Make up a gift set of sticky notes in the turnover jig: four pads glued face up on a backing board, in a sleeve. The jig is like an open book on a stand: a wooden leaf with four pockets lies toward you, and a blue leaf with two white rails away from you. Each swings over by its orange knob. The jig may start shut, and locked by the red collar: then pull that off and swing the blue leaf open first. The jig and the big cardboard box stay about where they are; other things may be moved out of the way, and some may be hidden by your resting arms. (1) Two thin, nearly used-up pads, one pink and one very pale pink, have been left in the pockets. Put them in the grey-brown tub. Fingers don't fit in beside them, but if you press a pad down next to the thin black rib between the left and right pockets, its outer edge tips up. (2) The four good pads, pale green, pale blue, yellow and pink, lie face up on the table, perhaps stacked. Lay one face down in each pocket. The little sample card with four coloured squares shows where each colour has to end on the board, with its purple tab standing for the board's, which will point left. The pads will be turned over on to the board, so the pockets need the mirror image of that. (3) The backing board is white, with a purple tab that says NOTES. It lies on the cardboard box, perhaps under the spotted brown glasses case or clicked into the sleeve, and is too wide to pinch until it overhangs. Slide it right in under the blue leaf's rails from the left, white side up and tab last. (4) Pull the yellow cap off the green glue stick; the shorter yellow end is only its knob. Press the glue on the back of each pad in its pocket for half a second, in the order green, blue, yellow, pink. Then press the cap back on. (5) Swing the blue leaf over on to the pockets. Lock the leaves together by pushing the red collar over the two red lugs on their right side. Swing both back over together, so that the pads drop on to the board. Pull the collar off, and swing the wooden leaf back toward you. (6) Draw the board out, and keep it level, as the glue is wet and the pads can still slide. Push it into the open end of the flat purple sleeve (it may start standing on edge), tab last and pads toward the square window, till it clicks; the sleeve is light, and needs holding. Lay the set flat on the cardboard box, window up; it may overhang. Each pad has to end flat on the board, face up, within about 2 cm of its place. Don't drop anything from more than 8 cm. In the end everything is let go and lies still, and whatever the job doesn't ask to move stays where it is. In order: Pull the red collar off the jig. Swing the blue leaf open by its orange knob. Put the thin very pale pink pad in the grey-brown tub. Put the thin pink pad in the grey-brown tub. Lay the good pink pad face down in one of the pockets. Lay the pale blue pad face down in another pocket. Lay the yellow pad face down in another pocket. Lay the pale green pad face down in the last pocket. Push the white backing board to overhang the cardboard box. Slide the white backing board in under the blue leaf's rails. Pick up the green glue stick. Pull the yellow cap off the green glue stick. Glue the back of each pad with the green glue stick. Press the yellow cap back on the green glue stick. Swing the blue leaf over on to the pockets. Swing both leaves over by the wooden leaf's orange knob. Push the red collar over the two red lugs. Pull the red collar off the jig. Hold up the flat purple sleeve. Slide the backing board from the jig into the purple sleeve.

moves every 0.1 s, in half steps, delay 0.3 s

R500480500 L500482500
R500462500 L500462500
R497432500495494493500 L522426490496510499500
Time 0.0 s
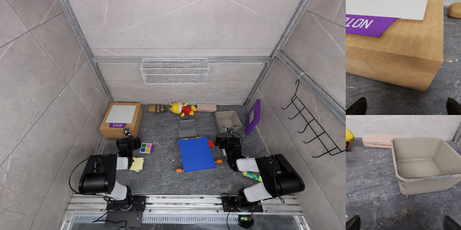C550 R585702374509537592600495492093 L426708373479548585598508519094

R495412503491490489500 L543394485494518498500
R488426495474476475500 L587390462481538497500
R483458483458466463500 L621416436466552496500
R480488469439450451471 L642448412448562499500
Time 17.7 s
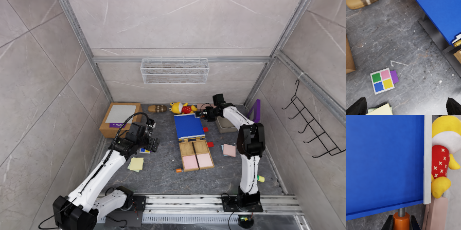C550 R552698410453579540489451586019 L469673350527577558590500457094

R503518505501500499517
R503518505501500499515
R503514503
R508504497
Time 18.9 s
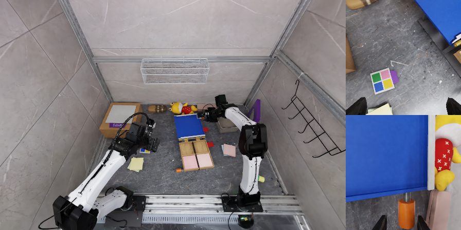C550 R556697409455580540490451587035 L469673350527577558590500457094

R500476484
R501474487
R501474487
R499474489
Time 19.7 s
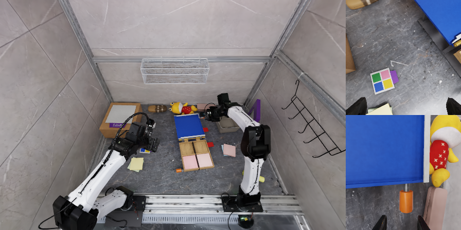C550 R557692406454580540489451586035 L469673350527577558590500457094

R500506503
R500506503
R500504503
R500504503
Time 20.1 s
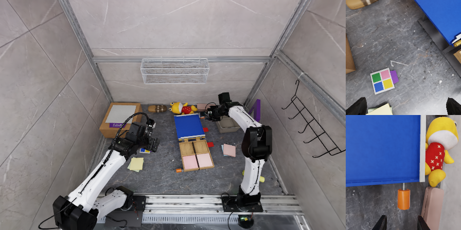C550 R557691406453579540489450586035 L469673350527577558590500457094

R500504503
R500504503
R500504503
R500504503
R501494496493506505483 L519498503491496498460
R502484491486512509483 L537496506486492495460
R505460470466528523490 L584494508470480495460
R508440451450544533500 L618498506457468494460
R508438424432556541500 L641512494452458497460
R507440402422562546500 L639528479452448503476
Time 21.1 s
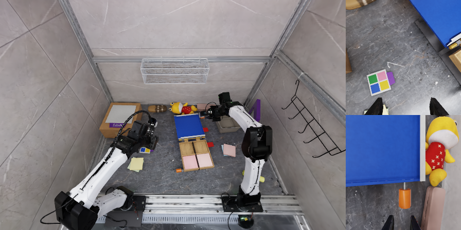C550 R557690405453579539490451587019 L472672351528578556590499456054

R504444378416566546500 L628544458458442511494
R503442367416568546500 L620550446464440516500
R501456351415568545500 L608558433474440520500
R499476341412568545500 L597564423482440524500
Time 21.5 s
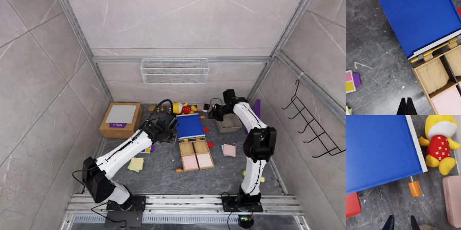C550 R559683399448580530517475595018 L498671352527586543593488465000

R497496334411568544500 L583568413490444526500
R497506334412568542500 L571570411497448527500
R496516333413568541500 L537560428502456525500
R496522333415566539500 L510546450504464522500
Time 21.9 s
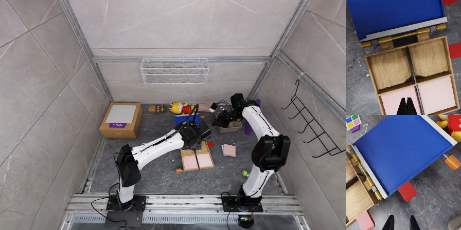C550 R561677379440578518549518585018 L525677342515593535598489486000

R495526346421560535500 L480528477504472520500
R494528359428554533500 L466514502505478515500
R494520401448538526500 L465510509505486515500
R493512435463526518500 L469512508502490515500
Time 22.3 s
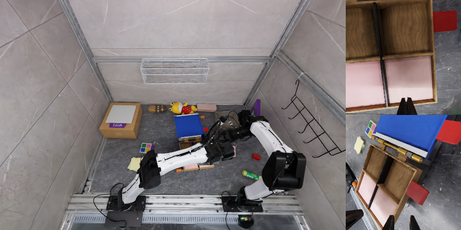C550 R563681349429570508566562543018 L542686326504594535600494503000

R491500471479512511500 L471512506502494515500
R492498482488506508500 L471512506502494515500
R493496486492504506500 L476512506501496514500
R495498485493502505500 L483512504501498511500
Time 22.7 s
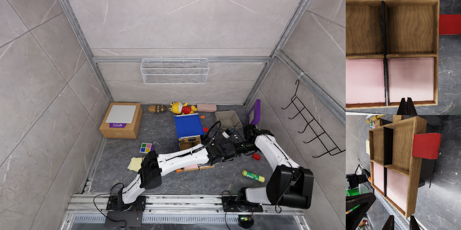C550 R563685334424565506565575514018 L541686326503593536599494508000

R495498485493502505500 L489510504501498508500
R495498485493502505500 L496504502
R495498488495502503500
R497498492
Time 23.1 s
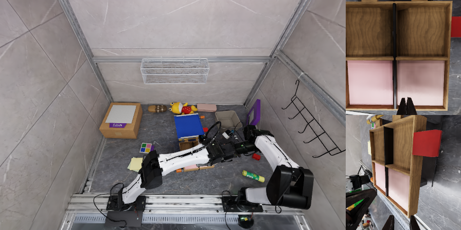C550 R563685334423563506564576511018 L538687327497593537599499511000

R498500496
hold
hold
hold
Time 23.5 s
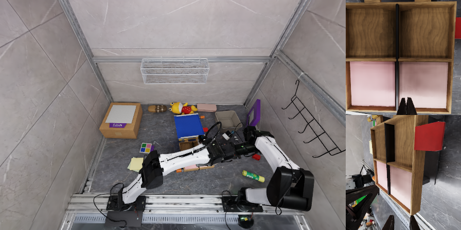C550 R562685332422562505562578508018 L538688327494593537599501511000

hold
R497502500 L501510501
R493506499 L501518501
R482512500 L500540503
R475516502 L497558503
R468518506 L499552504
R469518510506502500500 L506532505501502493500
R477514514506504500500 L510514506501502490500
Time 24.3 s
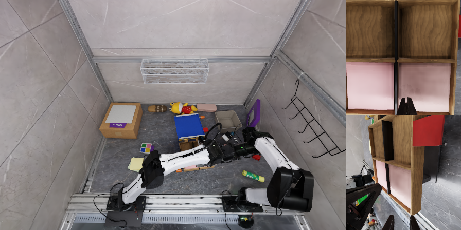C550 R561686331422562504562578506018 L537692327493593537599503511000

R483510517508504499500 L507506504502502491500
R490502518508504499500 L504504501501502493500
R494500516508502499500 L504504501501502493500
R497498513506500500500 L504504501
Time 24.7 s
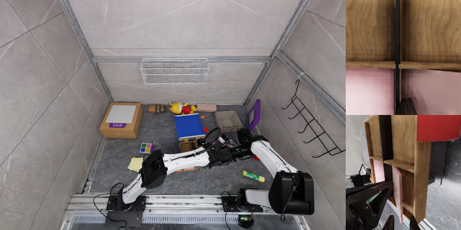C550 R556689330422562503562578505018 L536698327491593537599505512000

R496500510506498500500 L504504501
R498500509506498500500 L504504501
R498500509506498500500 L504504501
R496500507 L504504501
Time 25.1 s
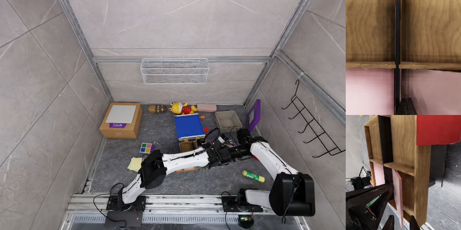C550 R556690330422562505562578504018 L536699328492593537599503512000

R498500506 L504504501
R499500504 L504504501
L504504501
L504504501
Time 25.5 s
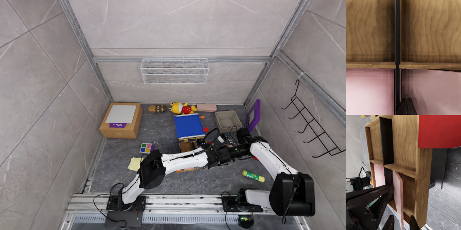C550 R555689331422562505562578506018 L536699328494592538599502511000

L504504501
L506502500
L504502501
L504502501
